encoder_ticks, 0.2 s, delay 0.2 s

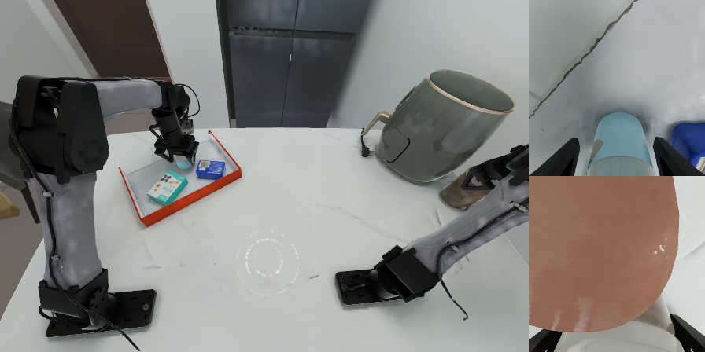R joints -61 120 103 -67 -6 104, 224 -677 100, 15 -4 -99, -24 97 -7, 92. L joints -15 129 103 -64 0 -3, 415 202 31, -1 1 -100, -21 -98 -1, 70. Camera -65 -4 568, 59 -9 -80, -9 -99 4
1349,3412,3225,1285,1982,3235,92,1878,3515,3217,1320,2051,2014,70

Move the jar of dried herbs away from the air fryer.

1350,3407,3226,1288,1982,3234,87,1878,3515,3216,1323,2054,2014,65
